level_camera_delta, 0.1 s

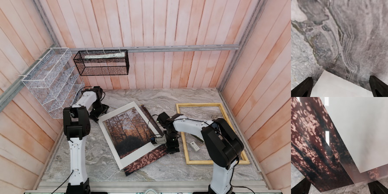R 119 818 390, 1 100 0, -8 0 100, 87. L -340 817 605, -8 100 4, 44 0 90, 88. Camera 828, -2 72 70, 100 3 0

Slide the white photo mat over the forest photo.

R489506505499502503501 L532516482489502488501
